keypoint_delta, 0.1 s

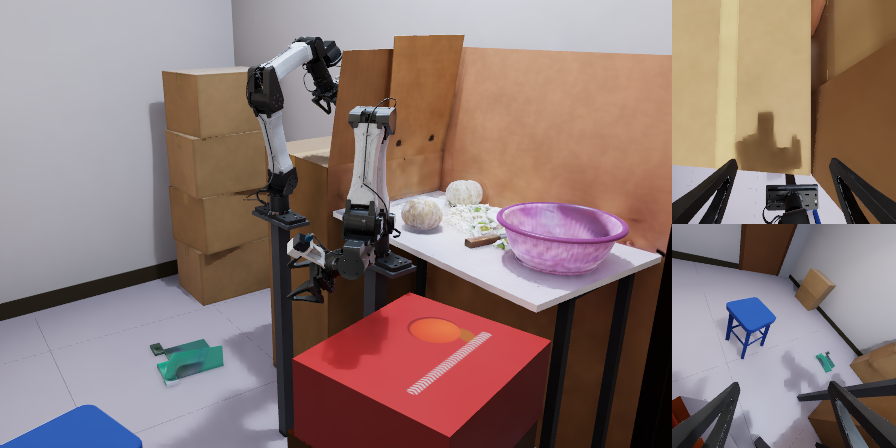R -98 557 1245, -89 43 15, -4 -42 91, 93. L 4 283 2017, 38 88 28, 63 -2 -78, 95. Camera 598, 0 32 95, 100 0 0

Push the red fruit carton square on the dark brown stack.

R499500499497497495499493503 L500500500
